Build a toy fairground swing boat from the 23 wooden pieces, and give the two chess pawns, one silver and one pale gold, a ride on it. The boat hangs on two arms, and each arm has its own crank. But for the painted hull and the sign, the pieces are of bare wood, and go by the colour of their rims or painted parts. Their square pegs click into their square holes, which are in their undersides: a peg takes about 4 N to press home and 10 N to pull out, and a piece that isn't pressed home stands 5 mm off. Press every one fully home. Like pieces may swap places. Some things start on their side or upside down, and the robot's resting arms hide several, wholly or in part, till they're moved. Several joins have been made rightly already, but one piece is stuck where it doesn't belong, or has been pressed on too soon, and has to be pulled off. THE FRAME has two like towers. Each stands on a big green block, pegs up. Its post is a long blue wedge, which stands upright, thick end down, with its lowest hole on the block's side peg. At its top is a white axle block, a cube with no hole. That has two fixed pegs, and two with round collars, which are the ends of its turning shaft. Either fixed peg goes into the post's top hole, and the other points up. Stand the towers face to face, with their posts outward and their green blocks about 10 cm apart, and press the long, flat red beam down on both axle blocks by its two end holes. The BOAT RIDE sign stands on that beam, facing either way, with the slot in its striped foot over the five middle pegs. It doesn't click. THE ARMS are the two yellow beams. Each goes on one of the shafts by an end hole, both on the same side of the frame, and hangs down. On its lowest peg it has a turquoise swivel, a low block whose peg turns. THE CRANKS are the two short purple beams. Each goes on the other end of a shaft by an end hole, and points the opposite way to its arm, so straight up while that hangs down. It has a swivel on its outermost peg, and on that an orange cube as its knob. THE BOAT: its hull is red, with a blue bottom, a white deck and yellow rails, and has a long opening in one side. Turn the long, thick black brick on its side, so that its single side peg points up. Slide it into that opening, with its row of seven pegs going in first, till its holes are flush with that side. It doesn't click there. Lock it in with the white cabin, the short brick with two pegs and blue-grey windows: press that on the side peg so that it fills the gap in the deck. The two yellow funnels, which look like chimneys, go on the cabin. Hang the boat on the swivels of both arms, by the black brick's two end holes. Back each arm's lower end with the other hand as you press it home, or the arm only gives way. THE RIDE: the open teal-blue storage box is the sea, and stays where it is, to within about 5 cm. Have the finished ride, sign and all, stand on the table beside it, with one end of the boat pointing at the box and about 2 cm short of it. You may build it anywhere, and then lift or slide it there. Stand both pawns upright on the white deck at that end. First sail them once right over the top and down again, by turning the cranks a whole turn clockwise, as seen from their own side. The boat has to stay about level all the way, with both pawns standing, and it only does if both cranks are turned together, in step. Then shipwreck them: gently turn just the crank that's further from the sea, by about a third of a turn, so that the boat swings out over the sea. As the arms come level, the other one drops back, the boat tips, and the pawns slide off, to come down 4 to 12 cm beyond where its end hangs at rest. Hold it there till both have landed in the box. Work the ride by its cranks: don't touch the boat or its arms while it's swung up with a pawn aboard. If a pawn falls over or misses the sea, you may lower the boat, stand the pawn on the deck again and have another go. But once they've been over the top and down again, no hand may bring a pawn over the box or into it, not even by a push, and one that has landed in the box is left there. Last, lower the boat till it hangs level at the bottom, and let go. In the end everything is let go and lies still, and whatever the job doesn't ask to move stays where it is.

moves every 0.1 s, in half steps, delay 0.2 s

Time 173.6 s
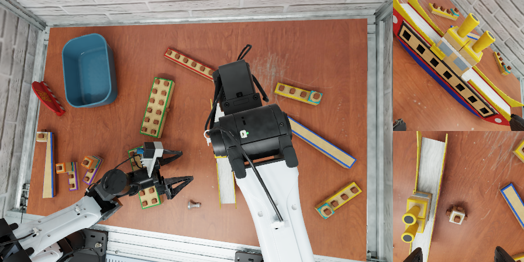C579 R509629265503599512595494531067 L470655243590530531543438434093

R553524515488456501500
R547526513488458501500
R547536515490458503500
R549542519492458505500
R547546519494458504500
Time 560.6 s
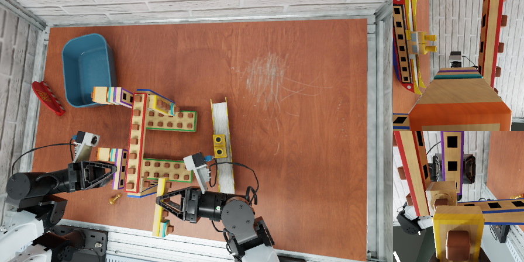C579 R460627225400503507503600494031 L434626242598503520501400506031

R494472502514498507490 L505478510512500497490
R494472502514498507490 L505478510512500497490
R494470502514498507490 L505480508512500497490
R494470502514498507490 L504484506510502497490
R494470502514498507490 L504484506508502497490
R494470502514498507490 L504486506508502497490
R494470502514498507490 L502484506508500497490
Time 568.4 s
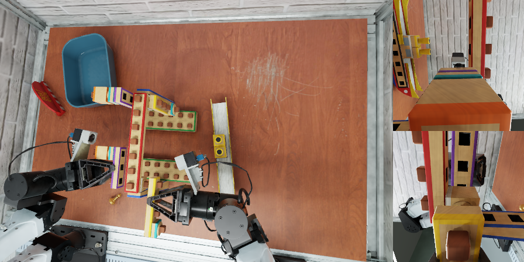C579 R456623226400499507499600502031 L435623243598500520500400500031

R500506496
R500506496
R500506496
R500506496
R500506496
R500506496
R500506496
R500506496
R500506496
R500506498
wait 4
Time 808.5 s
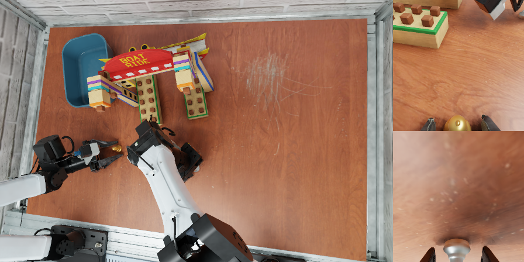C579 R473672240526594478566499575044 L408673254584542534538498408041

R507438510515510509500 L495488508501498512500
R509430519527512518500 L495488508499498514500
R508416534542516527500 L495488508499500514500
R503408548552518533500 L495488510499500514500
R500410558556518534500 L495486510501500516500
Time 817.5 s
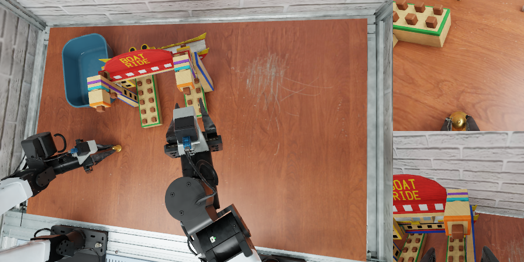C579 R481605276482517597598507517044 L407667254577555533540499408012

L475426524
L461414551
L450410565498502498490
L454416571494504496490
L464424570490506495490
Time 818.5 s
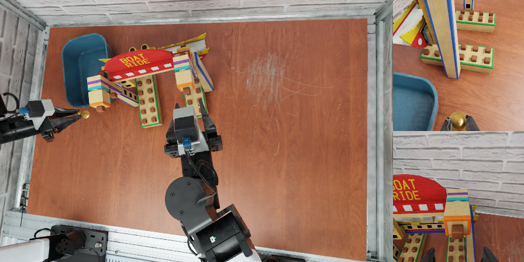C579 R481605276482517597598507517044 L395637281575556536539506408012

L530460566486504493490
L536474556484504493490
L542482557484502493490
L546488559486500495490
L548492559486498495490
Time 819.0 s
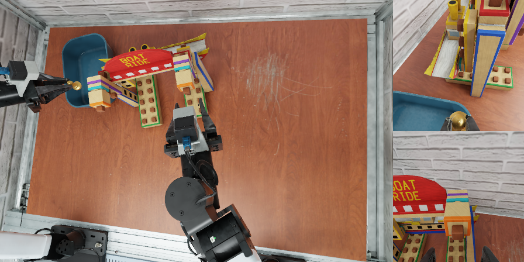C579 R481605276482517597598507517044 L399624297576555534536507407012

L558498558488498497490
L562504558488498497490
L562512554488498499490
L561520546490496499490
L554526537490496501490
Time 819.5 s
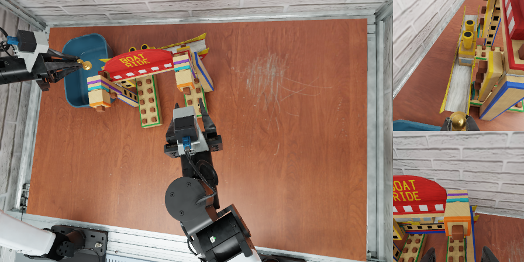C579 R481605276482517597598507517044 L410619309578554532535504406012

L546526531490496501490
L526522530496496500490
L518526525
L513532519
L515536519
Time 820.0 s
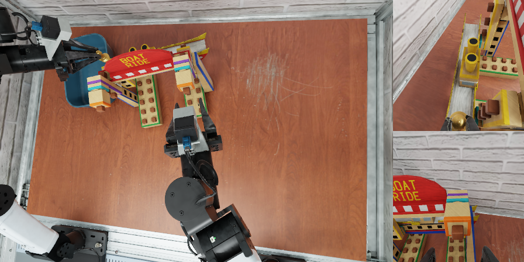C579 R481605276482517597598507517044 L421620313579554529534501406012

L517536515
L513534513
L507538514
L503538512
L501534512
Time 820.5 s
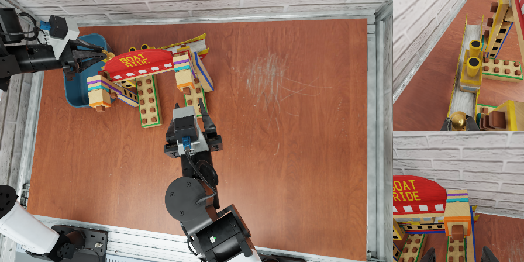C579 R481605276482517597598507517044 L424623314578554530535501406012

L501528512
L501526512
L503522510
L503522510
L501522508
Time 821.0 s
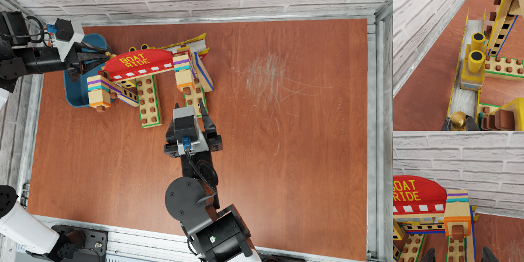C579 R481605276482517597598507517044 L424626314578555530536500407012

L501518508
L501516508
L501514508
L501514508
L501514508
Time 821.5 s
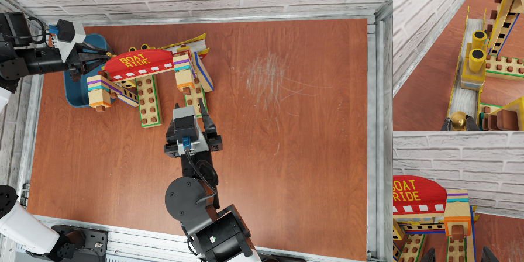C579 R481605276482517597598507517044 L424627314578555530536500407012

L501514508
L500514506
L500514506
L500516504
L502516504
L500514504
L502514504
L500516504
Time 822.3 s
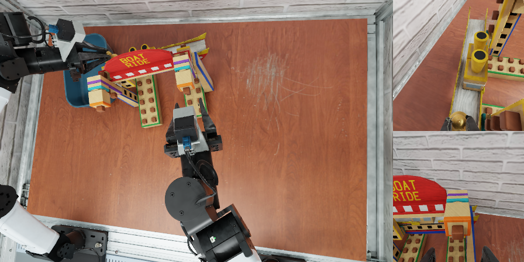C579 R481605276482517597598507517044 L424626315578554531536502407012

L500516504
L500516504
L500514504
L500514502
L500510502
L500506502
L500506502
L500506502
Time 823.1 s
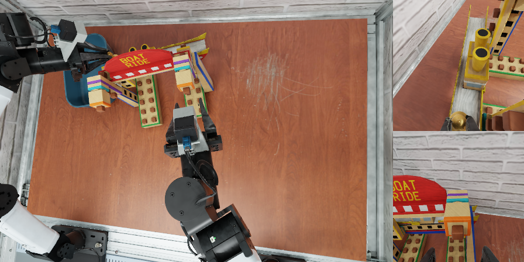C579 R481605276482517597598507517044 L424628315578555530536501407012

L500506502
L500504502
L500504502
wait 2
L500496500
L500496500
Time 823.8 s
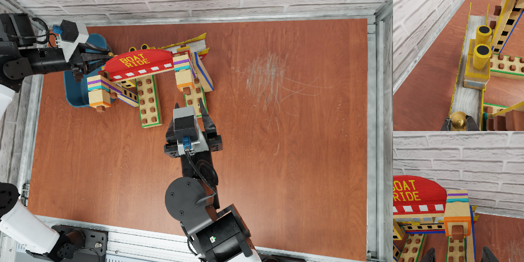C579 R481605276482517597598507517044 L424629315578555530536500407012

L502500500
L502504498
L502508496
L502512494
L502510494
L502504496
L500500496
L500500494
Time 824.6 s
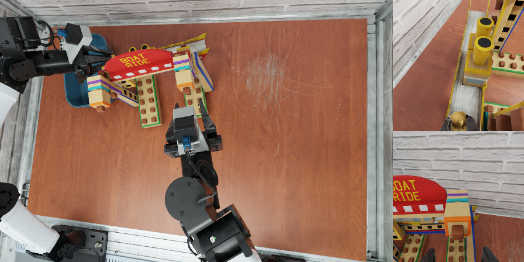C579 R481605276482517597598507517044 L424632315578555530536499407012

L500498494
L502496494
L502490496
L502488496
L500490496
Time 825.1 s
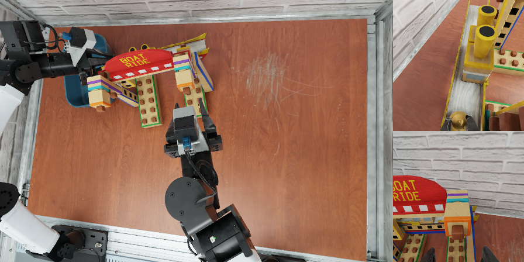C579 R481605276482517597598507517044 L424635315578556529536499407012

L500490494
L500492494
L499494492
L497494492
L497494492
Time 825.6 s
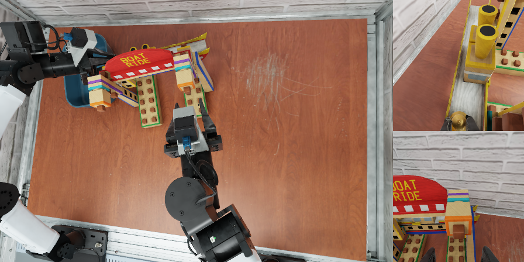C579 R481605276482517597598507517044 L424635315578555530536500407012

L497494492
L495494492
L497494492
L495494492
L495494492
L495494492
L495494492
L495494492
L495494492
L495494492
L495494492
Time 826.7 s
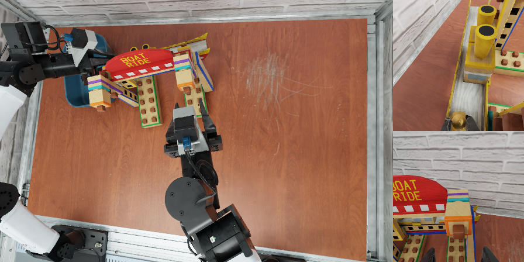C579 R481605276482517597598507517044 L425636315579554530535500406012

L498494494
L498494496
L498494496
L498494496
L498494496
L498494496
L498494496
L498494496
L498494498
L500494498
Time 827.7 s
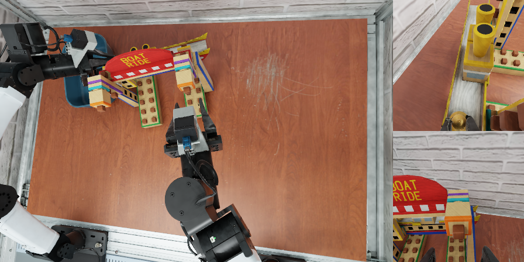C579 R481605276482517597598507517044 L424636314578555530536500407012

L500494500
L500494500
L500494500
L500494500
L500494500500500498516
L500494502502500498516
L500494502502500498514
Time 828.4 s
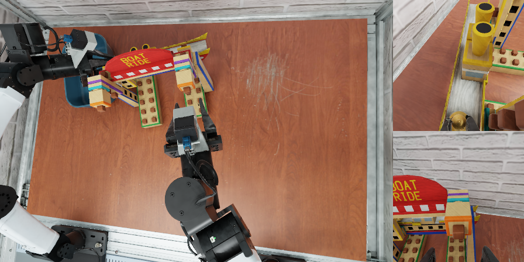C579 R481605276482517597598507517044 L424636314578556530536500407013

L502490504
L502486504
L502486504
L502486506
L504484506506502498500
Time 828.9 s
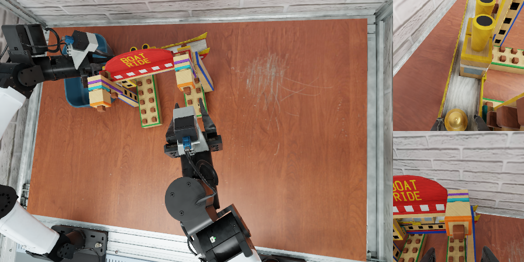C579 R481605276482517597598507517044 L424637313577557529537498407027

L504482506506502498500
L502482506506502498500
L503482508506502498500
L503482508506502498500
L503482508506502498500
L503480510508502497500
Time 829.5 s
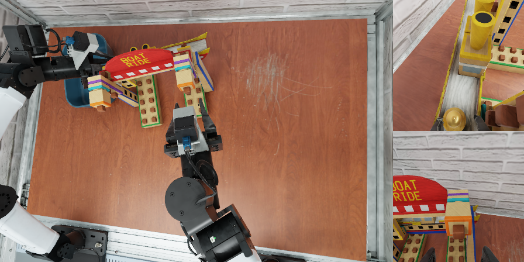C579 R481605276482517597598507517044 L424637313577557529537497407027

L503480510508502497500
L503480510508502497500
L503480510508502497500
L503480512508502497500
L503480512510502497500
L505478512510502497500
L505478512510502497500
L503480512510502497500
L503480512510502497500
L503480512510502497500
L503480512510502497500
L503480512510502497500
L503480512510502497500
L505480510508502497500
L505484508506502498500
L504492504
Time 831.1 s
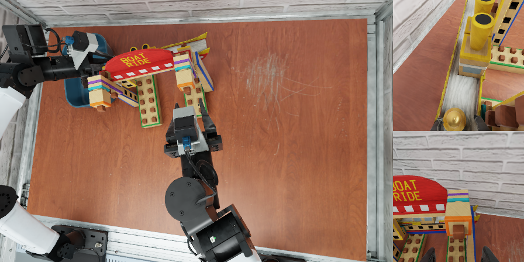C579 R481605276482517597598507517044 L424637313577557529537498407027

hold
hold
hold
L496492496
L490482493
L477464485
